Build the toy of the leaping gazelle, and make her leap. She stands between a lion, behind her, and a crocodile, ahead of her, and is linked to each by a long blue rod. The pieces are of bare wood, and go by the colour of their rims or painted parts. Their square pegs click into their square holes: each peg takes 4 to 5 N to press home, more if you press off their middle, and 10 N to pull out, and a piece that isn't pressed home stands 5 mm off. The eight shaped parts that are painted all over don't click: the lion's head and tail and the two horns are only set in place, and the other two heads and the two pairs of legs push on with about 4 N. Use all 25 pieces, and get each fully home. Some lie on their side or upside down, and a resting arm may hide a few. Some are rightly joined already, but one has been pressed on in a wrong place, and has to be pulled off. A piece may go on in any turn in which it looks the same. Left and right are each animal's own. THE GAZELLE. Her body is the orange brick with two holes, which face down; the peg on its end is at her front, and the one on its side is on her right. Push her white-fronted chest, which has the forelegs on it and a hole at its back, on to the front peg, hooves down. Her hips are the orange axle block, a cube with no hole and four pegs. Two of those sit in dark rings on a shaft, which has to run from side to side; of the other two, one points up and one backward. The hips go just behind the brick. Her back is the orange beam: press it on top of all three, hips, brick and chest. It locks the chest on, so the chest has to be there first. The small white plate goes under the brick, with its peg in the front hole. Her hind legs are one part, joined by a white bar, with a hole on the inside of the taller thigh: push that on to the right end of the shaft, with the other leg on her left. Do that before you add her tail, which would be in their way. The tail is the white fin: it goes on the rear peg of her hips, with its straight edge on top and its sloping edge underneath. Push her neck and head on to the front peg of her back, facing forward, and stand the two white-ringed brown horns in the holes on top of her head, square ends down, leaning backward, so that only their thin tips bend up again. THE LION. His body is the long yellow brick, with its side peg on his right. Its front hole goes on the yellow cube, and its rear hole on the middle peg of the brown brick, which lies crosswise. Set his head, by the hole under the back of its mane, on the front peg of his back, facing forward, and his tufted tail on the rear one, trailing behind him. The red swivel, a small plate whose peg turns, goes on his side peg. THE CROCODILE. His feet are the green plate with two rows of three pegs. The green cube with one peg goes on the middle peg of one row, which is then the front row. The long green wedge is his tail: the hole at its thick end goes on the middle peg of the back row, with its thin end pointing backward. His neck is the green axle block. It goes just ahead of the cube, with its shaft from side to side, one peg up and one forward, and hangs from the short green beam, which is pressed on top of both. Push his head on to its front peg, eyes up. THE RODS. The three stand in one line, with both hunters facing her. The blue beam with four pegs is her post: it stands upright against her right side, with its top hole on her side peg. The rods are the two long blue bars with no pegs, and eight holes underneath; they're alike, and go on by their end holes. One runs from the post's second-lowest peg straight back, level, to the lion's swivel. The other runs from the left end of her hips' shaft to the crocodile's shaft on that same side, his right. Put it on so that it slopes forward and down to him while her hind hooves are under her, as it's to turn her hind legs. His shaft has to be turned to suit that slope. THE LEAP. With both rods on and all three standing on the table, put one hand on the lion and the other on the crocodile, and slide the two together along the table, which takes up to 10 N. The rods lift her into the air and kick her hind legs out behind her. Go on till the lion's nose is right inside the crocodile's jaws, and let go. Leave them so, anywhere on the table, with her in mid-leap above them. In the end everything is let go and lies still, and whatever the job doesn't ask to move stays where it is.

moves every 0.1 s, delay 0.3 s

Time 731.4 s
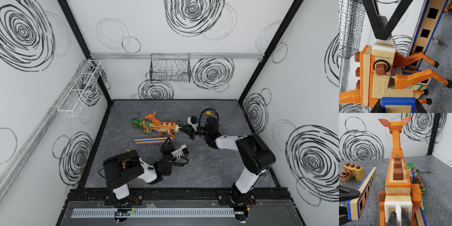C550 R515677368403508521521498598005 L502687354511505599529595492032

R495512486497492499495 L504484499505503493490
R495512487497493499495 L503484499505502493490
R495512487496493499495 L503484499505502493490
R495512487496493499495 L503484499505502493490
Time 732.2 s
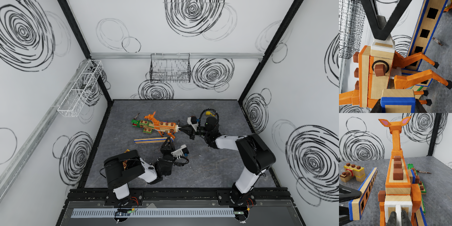C550 R515677368402508520520497598005 L502687354511504599529596493032

R498510492497495499495 L503484499504502493490
R499505496499497500495 L503484499504502493490
R500502498 L503484499504502493490
L503485499504503493490
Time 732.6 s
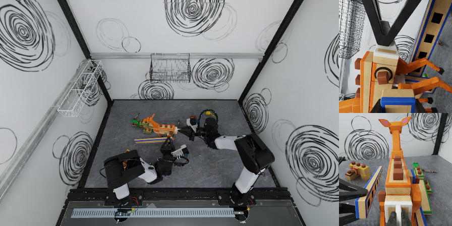C550 R514680365402509515515500599005 L502686354511504599529595493032

L503485499504502493490
L502485499504502493490
L502485499504502493490
L502485499504502493490
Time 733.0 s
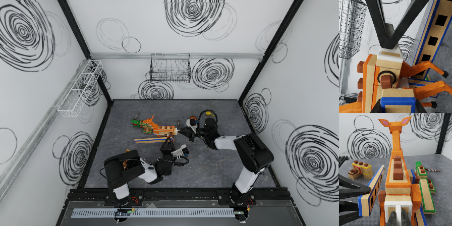C550 R514680365401509514514500599005 L502686354511504599529595492032

L502485499504502493490
L502485499504502493490
L501485499504501493490
L501486499504501494490
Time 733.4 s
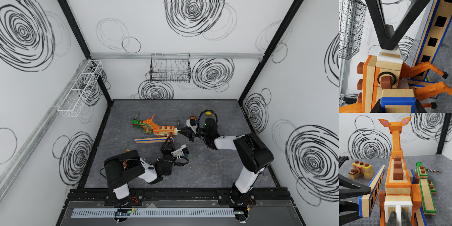C550 R514680364401509514514500599005 L502686354512504599529595492032

L500489499503501495490
L500491499502501497490
L500493499502501497490
L500493499
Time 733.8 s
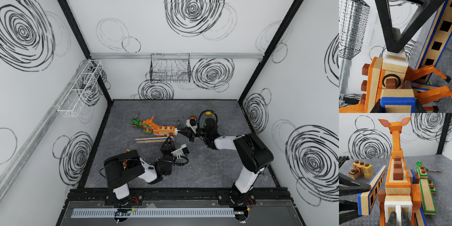C550 R514680364401509513513500599005 L503685354512502599532594494032

L500494499
L500495499
L499495499
L499490501502500496490
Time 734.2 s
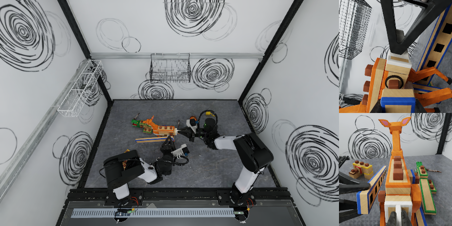C550 R514680364401509513513500599005 L503684354513502599533594494032

L499486503502500493490
L499486503502500493490
L500488502501501494490
L501496501500501496490
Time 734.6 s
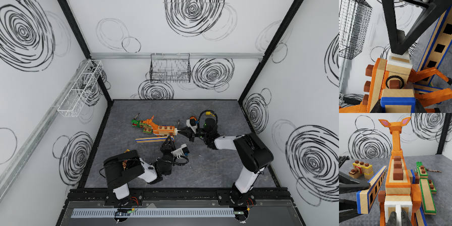C550 R514680364401509513513500599005 L503683355513501599534594495032

L501502502
L502506503498501499490
L502507503
L502507502
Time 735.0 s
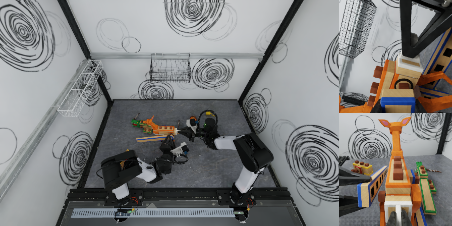C550 R514680364401509513513500599005 L502681355513500599538592495032

L502506501
L502505500
L502505500
L502505500
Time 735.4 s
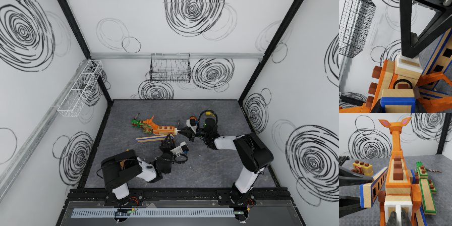C550 R514680364401509513513500599005 L502682356513500599539592495032

L502505500
L502504500
L502504500
L501504500
L502503500
L501503500
L501503500
L502503500
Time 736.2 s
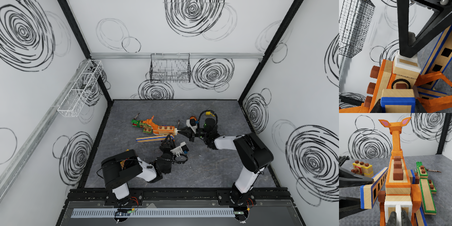C550 R514680364401509513513500599005 L503682356513501599539592494032

L501503500
L501502500
L501502500
L501502500
L501502500
L501502500
L501502500
L501502500
L501502500
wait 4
L500500501
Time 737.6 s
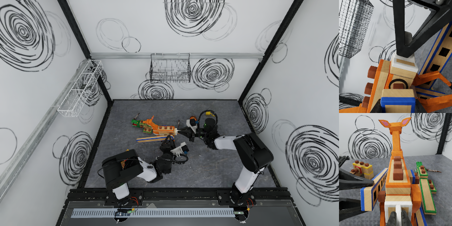C550 R514680364401509513513500599005 L503683356513501599539592493032

L500500501
L500500502
L500500503
L500500504
L499500504
L499500503
L499500503
L500500504
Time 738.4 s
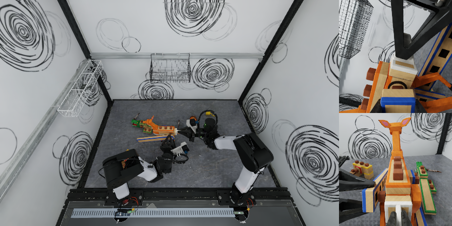C550 R514680364401509513513500599005 L503683357514501599539592493032

L500499505
L500499505
L500499505
L500494504502500497490
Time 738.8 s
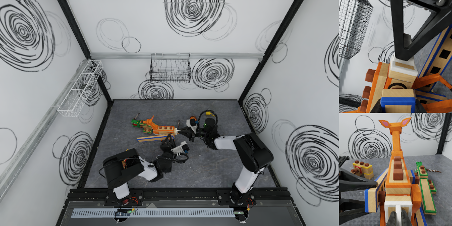C550 R514680364401509514514500599005 L503683357513502599539592493032

L501489503503500495490
L505494501502503497490
L509499499500505499490
L504505500499503502490
